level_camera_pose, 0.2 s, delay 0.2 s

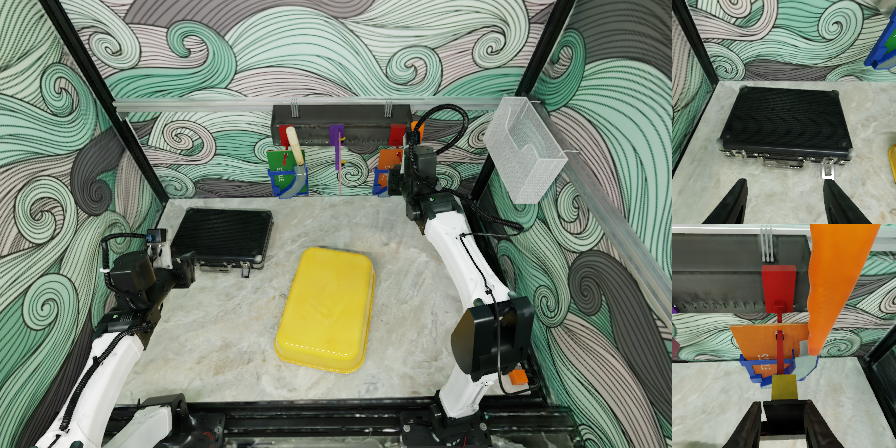R 175 563 647, 1 40 92, 100 -2 -1, 28. L -384 678 462, -2 42 91, 100 0 2, 52. Camera 908, 0 77 64, 100 0 0
R544641412501540592600498499028 L404670365498542591600500502052

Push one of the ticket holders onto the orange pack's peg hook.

R543643415502542591600497500000
